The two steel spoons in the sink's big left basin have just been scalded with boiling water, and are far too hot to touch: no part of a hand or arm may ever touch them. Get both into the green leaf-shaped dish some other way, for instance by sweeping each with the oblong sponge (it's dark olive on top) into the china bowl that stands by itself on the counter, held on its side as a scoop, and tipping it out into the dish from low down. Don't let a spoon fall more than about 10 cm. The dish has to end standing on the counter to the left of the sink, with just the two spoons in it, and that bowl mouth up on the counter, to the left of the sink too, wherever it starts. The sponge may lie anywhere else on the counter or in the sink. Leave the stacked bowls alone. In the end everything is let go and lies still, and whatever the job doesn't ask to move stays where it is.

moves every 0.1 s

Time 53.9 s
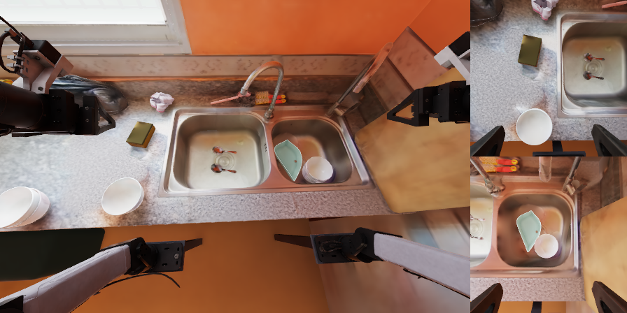C564 R598566315500587549600497506092 L421569305499589545600500503092

R499511502500499501460 L498505504499501500500
R498521504499498502460 L496511508
R496543507499495503460 L493523517496503500500
R493554511501493505477 L489531525494504501500
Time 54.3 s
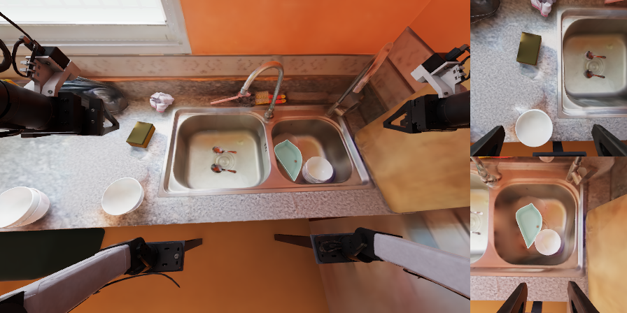C564 R598578315497591542600499508037 L421574307499591542600499503092

R491561515503491506488 L486536531494505501500
R491561522505490507500 L485537532495506502500
R492560527507490507500 L484535532496506502500
R492561530507489507500 L484534532496506502500
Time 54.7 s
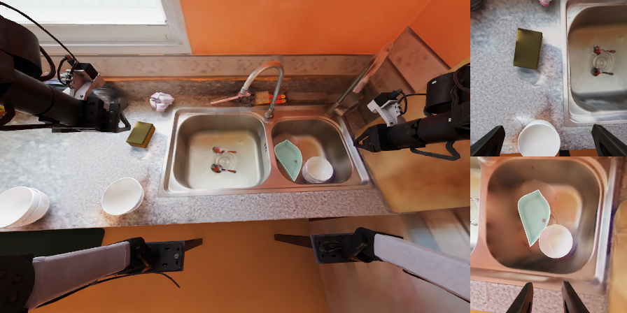C564 R595602316489592537599506515031 L417586316501594533600499499092

R492562533506489508500 L484535532496506502500
R492563534505489508500 L484536530495506502500
R492559536504489508500 L484536529495506502500
R492557538504489508500 L483535529495506502500
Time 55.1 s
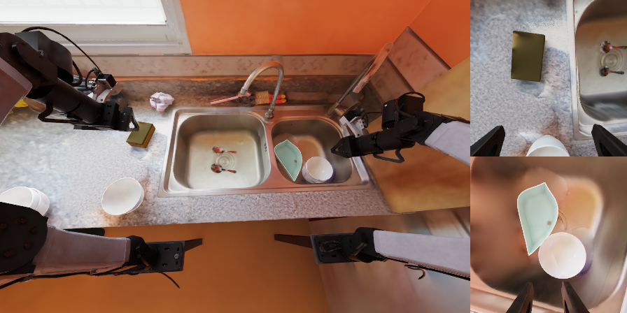C564 R593626324479593532596514523031 L413600325503597525600499494092

R492558541503489509500 L482534531496506502500
R491561541502489509500 L482532534496506503500
R490562543501489509500 L481531534497506503500
R491557550502489509500 L481531534496507503500
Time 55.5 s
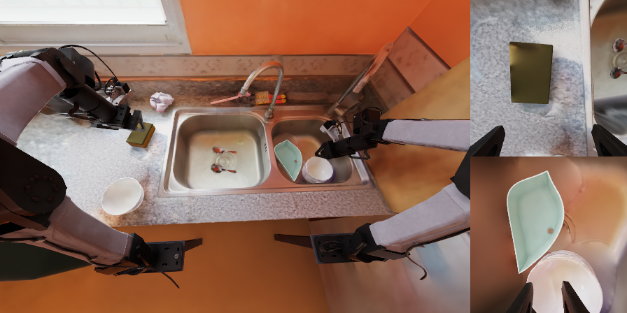C564 R592650332470593522593523529031 L409613334504598518599498489092

R492549553504489509500 L482530530496506503500
R491546549503489509500 L483529528495506503500
R490534535502491508500 L486522519496505502500
R489524523501492508500 L489515513497504502500
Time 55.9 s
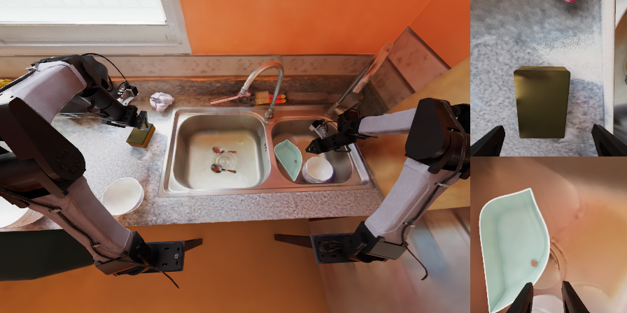C564 R592666346464591520589528535031 L405623343503599514599499484092

R489510511501494507500 L492507505498503501500
R490502506501495506500 L494501502
R490499502501496505500 L495499500
R491499501500497504500 L495500499
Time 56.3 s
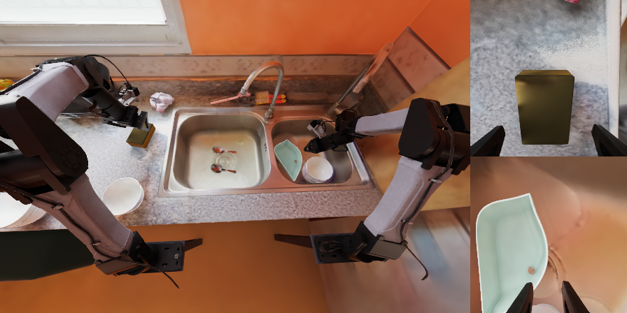C564 R592668348462590520588529538031 L405624344503599514599500483092

R492500501500497504500 L495500499
R492500501500497504500 L495500500
R493500501500498504500 L496500499
R495501499499499503500 L499502498
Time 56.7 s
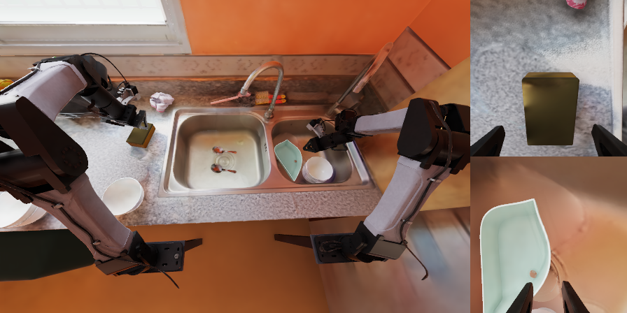C564 R590668349460589521587530540031 L403624345502599515598501482092

R497501498 L501502497
R498500498 L501501497
R499500498 L501501497
R500500498 L501500497
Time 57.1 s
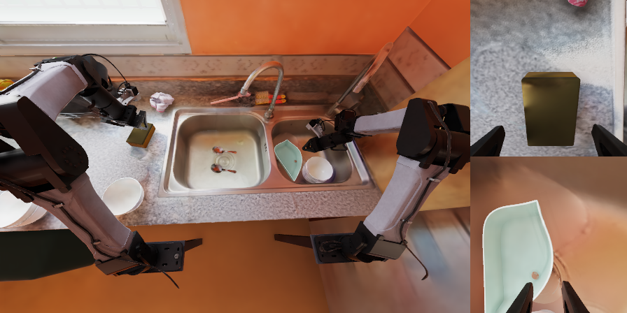C564 R590668349458588521586531540031 L403624345502599514598500482092

R500500498 L501500497
R500501497 L501500498
R500501497
R500501498
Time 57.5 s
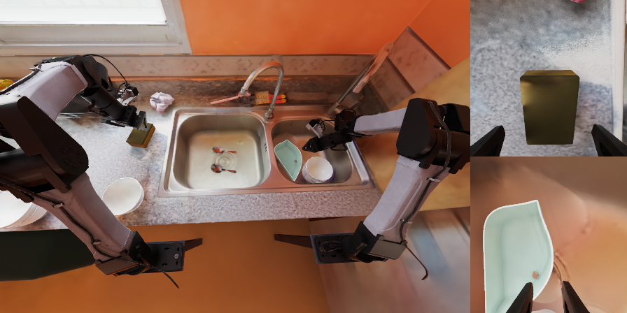C564 R590668349458589520586531540031 L403624344502599513598500482092

hold
hold
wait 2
R501502500 L500500499
R502504500499501500500 L500500498
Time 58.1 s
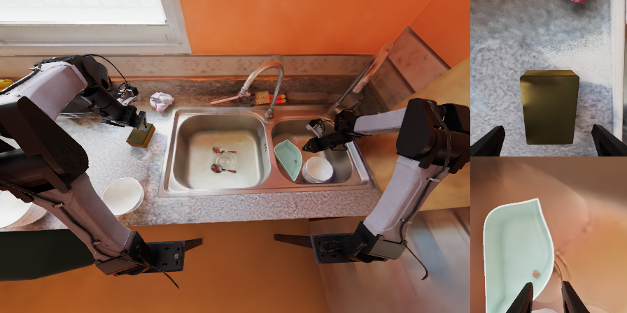C564 R589668348458589520586532540031 L403624344502599513598500482092

R502507501498502501500 L500500496
R503509502498502502500 L500500494
R503508501498502502500 L500501494
R502506501498502502500 L499499496
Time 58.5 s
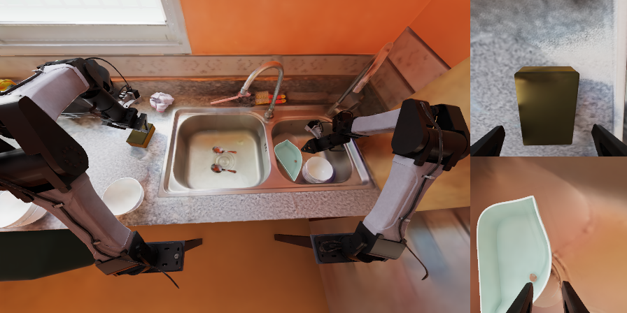C564 R589671349458589518586533539031 L404626343503599511598499482092

R497509502 L498503499
R494514504 L498509500
R492519505 L498515502503500501500
R489521508 L497517506505500502500
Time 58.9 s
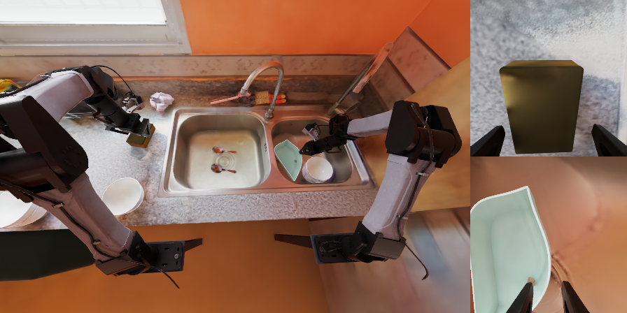C564 R588677347457589514586536537031 L404631340504600507598497482092

R490517512503502501500 L496516508506500502500
R492513514505503500500 L496517509506500502500
R496508515505503500500 L496512509506500502500
R497505514505503500500 L496509509505500502500
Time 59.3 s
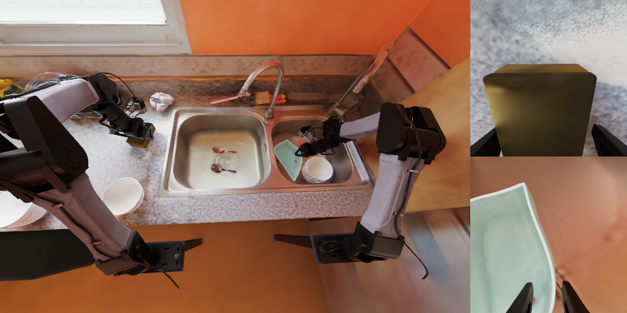C564 R585682348457589514586536537030 L404636340504600509598498482092

R499503512504502500500 L497506508504500501500
R500501510504502500500 L497503507504500501500
R501499510504502500500 L498503506503500501500
R501499509504502500500 L498504505
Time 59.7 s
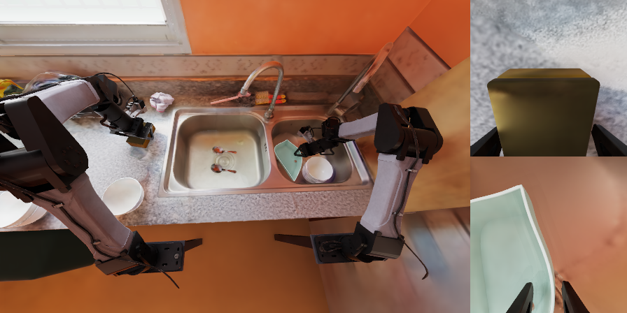C564 R585682348457589515586536537030 L404636341503599511598499482092

R501499508503502500500 L498504504
R501499508503502500500 L498504504
R500499506 L499503503
R500499504 L499502502
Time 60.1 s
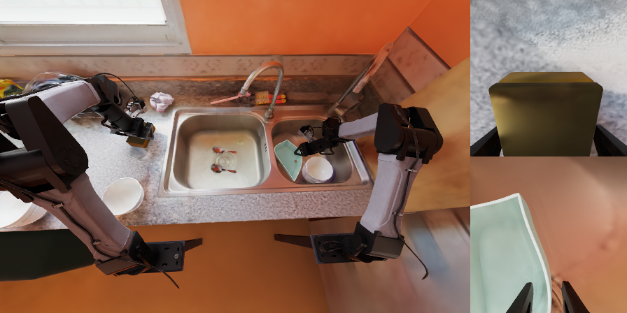C564 R585682350457589517586535537030 L404637342503599512598500482092

R500499502
hold
hold
hold
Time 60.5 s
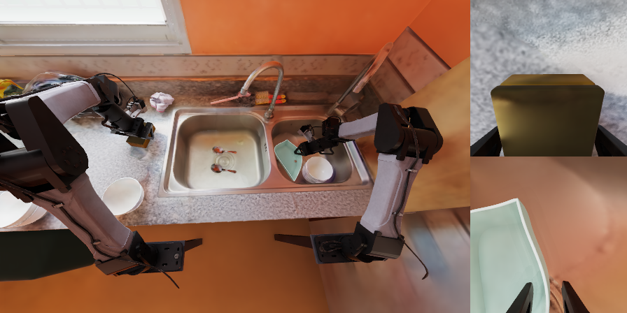C564 R585682351457588518586534537030 L404637342502599513598500482092

hold
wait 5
R500500499500500500469 L500500499500500500460
R500500498499500500469 L500500499500500500460
R500500498499500500490 L500500500500500500460
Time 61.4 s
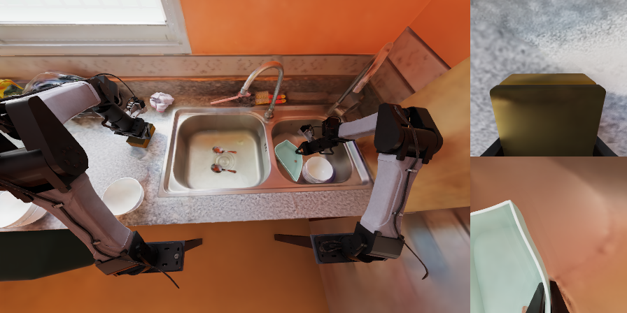C564 R585682351457588518586535536006 L404637342502599513598500482064

R500500499500500500494 L500500500500500500460
R500500500500500500494 L500500500500500500460
R500500500500500500494 L500500500500500500460
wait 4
R499498500 L500494500
R497496500500502500494 L500489500
R493489501500504500494 L502479499
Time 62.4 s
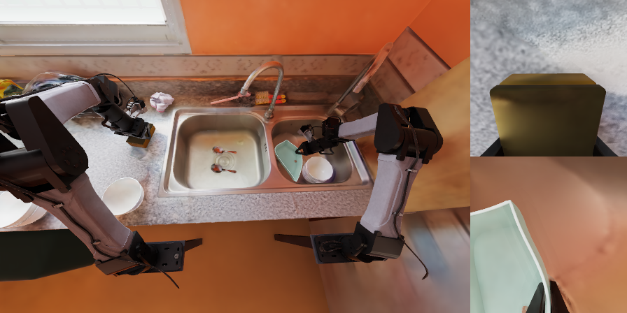C564 R585682351457588519587535536006 L404637342502599512598500482064

R490481501500506500494 L505470497
R489466501500505500494 L513465490
R491450505502504499494 L521463485
R497434506504503500494 L529462478503501501490
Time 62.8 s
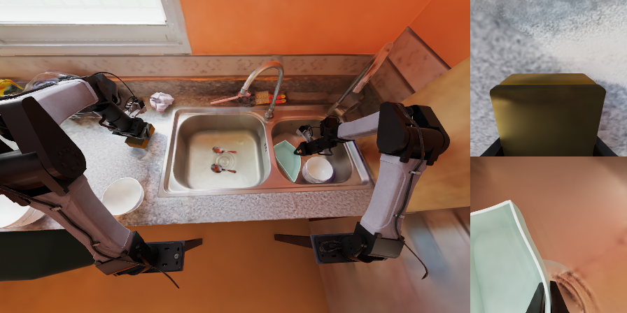C564 R581677348457588518587536533006 L405634339502599511598500482064

R502425503504504502494 L536466474502503500490
R506428492503504505494 L539474473502508500490
R507435481502504508494 L537480474502511500490
R505442473501504510494 L536485474502515500490
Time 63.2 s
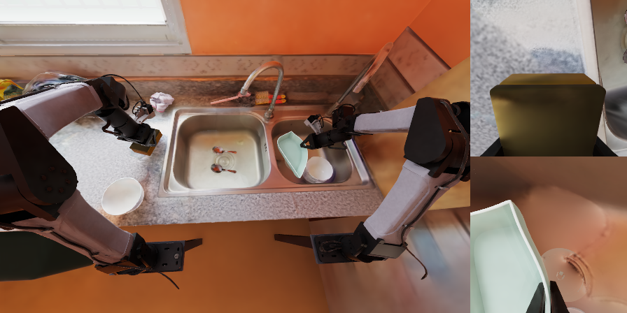C564 R582658346456586524587536533006 L417630328504600508596499473064

R503445471502503511494 L534485479504518500490
R494444473504501510494 L535485480506520500490
R488443474506499510494 L537485480507522499490
R479444474506497508494 L542486478507525499490
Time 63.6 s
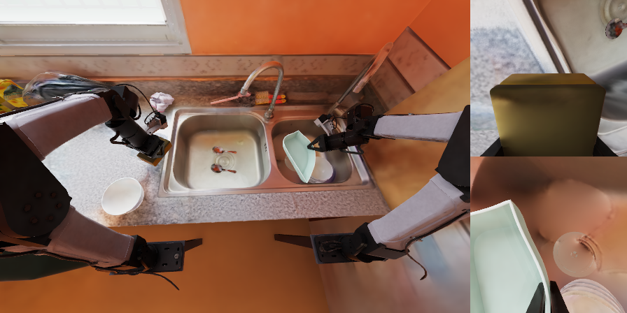C564 R582644337451583527586541531006 L427630319505600505589498455064

R473446473505496507494 L546486476507527498490
R461450473503494504494 L551488472506530497490
R450454473502492503494 L555488468506532497490
R440460475500490501494 L559489465506533496490
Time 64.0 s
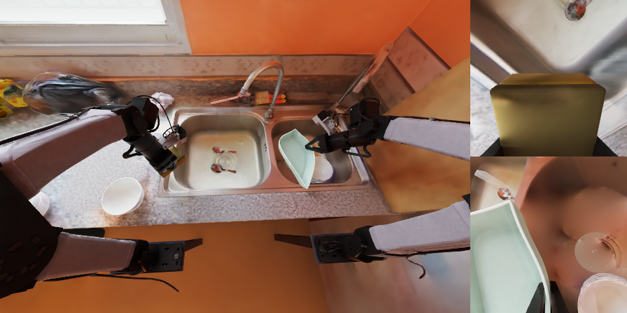C564 R569631330447581526582540541006 L442630307506600504571499430064

R438465478498491499494 L561490462506534495490
R437469483498491496494 L561491461505535495490
R438469488498492494494 L561492460504535495490
R438465497501493494494 L562492460503534495490
